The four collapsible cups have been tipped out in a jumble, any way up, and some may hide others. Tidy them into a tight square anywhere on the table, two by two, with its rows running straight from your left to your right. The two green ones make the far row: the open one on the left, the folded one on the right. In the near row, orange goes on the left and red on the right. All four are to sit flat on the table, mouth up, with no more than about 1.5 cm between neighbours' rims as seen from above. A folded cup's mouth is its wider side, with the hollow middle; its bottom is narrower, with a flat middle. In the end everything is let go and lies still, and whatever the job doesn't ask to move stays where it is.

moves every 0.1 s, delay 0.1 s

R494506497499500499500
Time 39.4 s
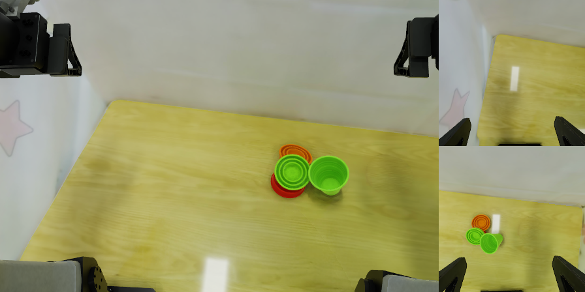C555 R574569328504586550600499494092 L436572334504589545600497499092

R489513494497500498500
R475528489494499495500
R466537486493499491500
R460548483494500487500
R461554485496502483500
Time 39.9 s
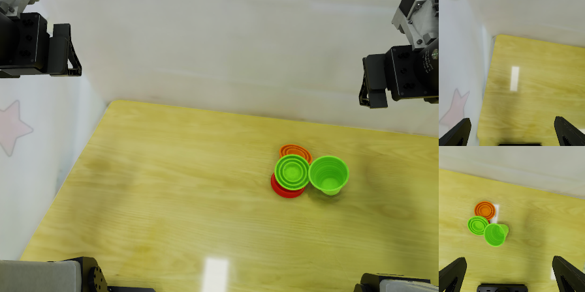C555 R560585324505592539600492505092 L436572334504589545600497499092

R470569488501503481500
R480581492506504480500
R498577494506505483500
R510566498506505487500
R514538503506505492500
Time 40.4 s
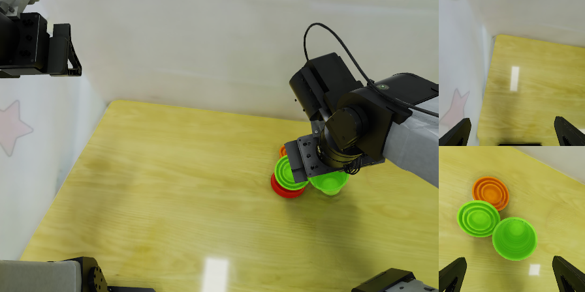C555 R549619321522589540596472509092 L436572334504589545600497499092

R511520502504503494500
R507504504503502497500
R505499504503502498500
R503498503502501498500
R503498503502501498500
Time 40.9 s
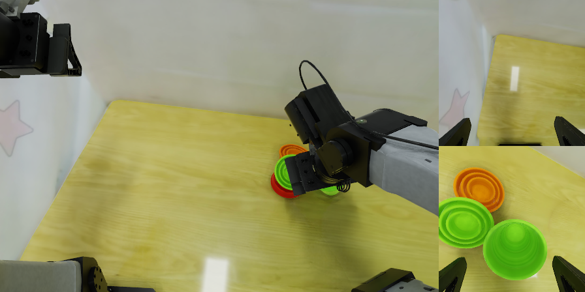C555 R551625320525588541595469507092 L436572334504589545600497499092

R503498503502501498500
R503498503502501498500
R502499503
R502499502
hold
hold
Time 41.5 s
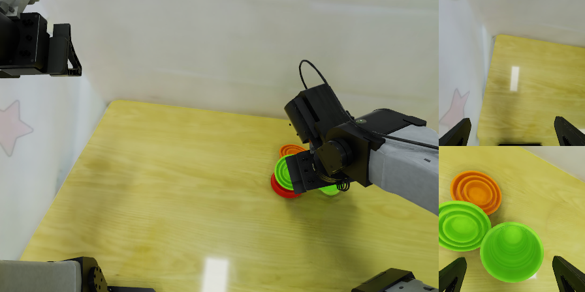C555 R552624321527586542594467506092 L436572334504589545600497499092

hold
hold
R503508501497500498500
R506517502493500496500
R509521502491500495500
R509520501491499495500
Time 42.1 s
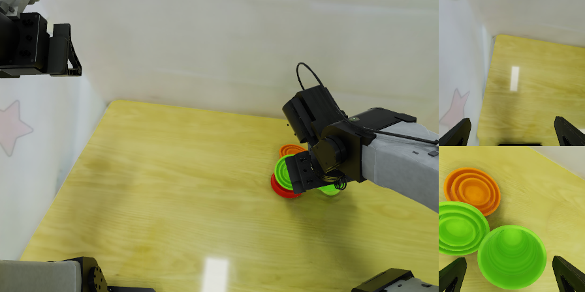C555 R553629322530588537593465507092 L436572334504589545600497499092

R506511501494499497500
R503505500497499498500
hold
hold
hold
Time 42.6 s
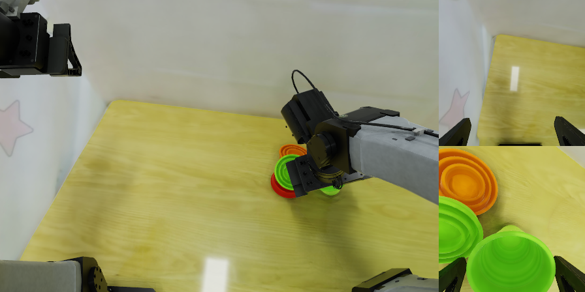C555 R555632322532589533592463510092 L436572334504589545600497499092

hold
hold
hold
R501499501500500500469
R501499501500500500469
R500499501500500501483
